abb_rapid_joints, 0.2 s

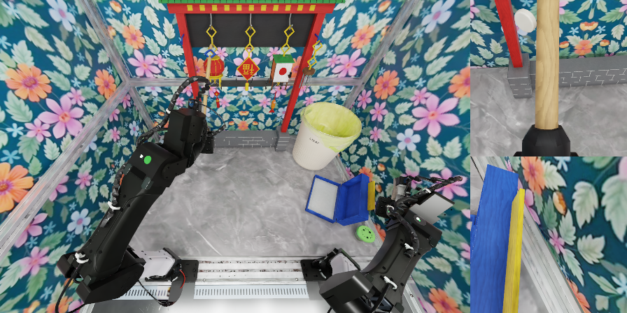R joints -54 50 49 -40 -9 -28, 187 -515 219, 54 -52 -66, -46 -84 29, 0. L joints -33 81 110 -59 -25 -14, 343 167 429, 88 -6 -47, -7 -100 -1, 24. Camera -46 62 799, 62 0 -78, 0 -100 0
T_ROB_R: MoveAbsJ [-54.3,50.2,49.2,-40.3,-8.8,-28.3], vmax, fine, tool0;
T_ROB_R: g_MoveTo 0.0;
T_ROB_L: MoveAbsJ [-33.0,80.6,109.6,-59.3,-25.4,-14.4], vmax, fine, tool0;
T_ROB_L: g_MoveTo 23.8;

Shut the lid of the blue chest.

T_ROB_L: MoveAbsJ [-33.2,79.5,108.1,-59.8,-25.7,-14.2], vmax, fine, tool0;
T_ROB_L: g_MoveTo 0.0;
